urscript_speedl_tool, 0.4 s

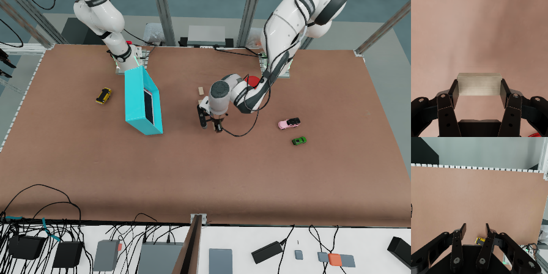R -941 630 545, 0 100 0, -1 0 100, 55. L 66 847 357, 2 100 1, -21 -1 98, 60. Camera 931, 1 95 32, 100 -1 0

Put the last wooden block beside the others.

speedl(in_tool([0.000, 0.000, 0.000, 0.00, 0.00, 0.00]), a=5) # right
rq_move(99) # right
speedl(in_tool([0.052, 0.102, 0.026, 0.00, 0.00, 0.04]), a=5) # left
rq_move(199) # left
